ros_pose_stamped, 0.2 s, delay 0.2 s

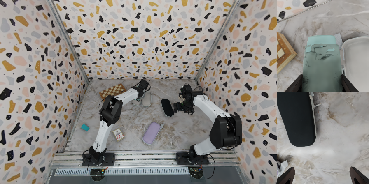R 296 -271 121, 16 1 -99, 0 -100 -1, 91. L 501 46 93, 66 7 -74, -17 -96 -24, 58. Camera -145 62 870, 64 -2 -77, -1 -100 1
right_pose: {position: {x: 0.2960, y: -0.2711, z: 0.1209}, orientation: {x: -0.997, y: 0.000, z: -0.080, w: 0.005}}
right_gripper: {position: 0.0909}
left_pose: {position: {x: 0.5010, y: 0.0462, z: 0.0932}, orientation: {x: -0.926, y: 0.123, z: -0.348, w: 0.082}}
left_gripper: {position: 0.0580}

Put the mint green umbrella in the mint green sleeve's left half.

right_pose: {position: {x: 0.2960, y: -0.2711, z: 0.1211}, orientation: {x: -0.997, y: 0.000, z: -0.081, w: 0.005}}
right_gripper: {position: 0.0916}
left_pose: {position: {x: 0.5009, y: 0.0465, z: 0.0551}, orientation: {x: -0.928, y: 0.126, z: -0.340, w: 0.085}}
left_gripper: {position: 0.0171}
